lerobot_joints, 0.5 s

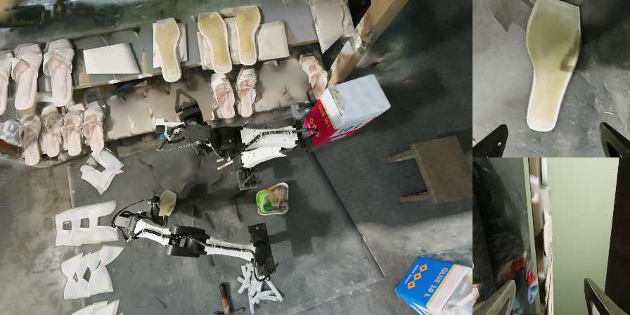R joints -4 46 59 -18 72 -84, 178 -359 614, 25 -97 -3, -1 -4 100, 70. L joints -23 157 126 -58 8 89, 462 -36 113, -2 -14 -99, -93 37 -3, 94. Camera 80 26 1294, -5 -23 -97, -98 19 0
{"right_j1.pos": -3.7, "right_j2.pos": 46.4, "right_j3.pos": 59.2, "right_j4.pos": -18.2, "right_j5.pos": 71.7, "right_j6.pos": -83.8, "right_grip.pos": 74, "left_j1.pos": -22.9, "left_j2.pos": 156.8, "left_j3.pos": 126.4, "left_j4.pos": -57.7, "left_j5.pos": 7.6, "left_j6.pos": 88.8, "left_grip.pos": 100}

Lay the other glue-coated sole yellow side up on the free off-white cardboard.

{"right_j1.pos": -3.7, "right_j2.pos": 46.4, "right_j3.pos": 59.2, "right_j4.pos": -18.2, "right_j5.pos": 71.7, "right_j6.pos": -83.8, "right_grip.pos": 75, "left_j1.pos": -23.0, "left_j2.pos": 156.2, "left_j3.pos": 127.5, "left_j4.pos": -62.2, "left_j5.pos": 9.6, "left_j6.pos": 91.6, "left_grip.pos": 100}
